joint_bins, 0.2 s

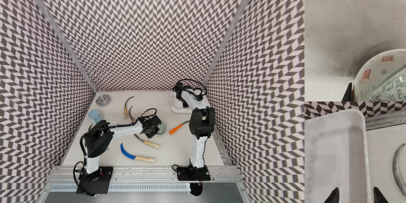R joints 7 122 109 -68 42 99, 454 -365 153, 18 -65 -74, -97 1 -24, 42. L joints -55 117 79 -31 0 -90, 262 -69 29, 20 -29 -94, 54 -77 35, 9. Camera -42 -58 798, 63 1 -78, 0 -100 -1

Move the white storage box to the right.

128 128 128 128 128 128 116 128 118 133 114 128 127 0
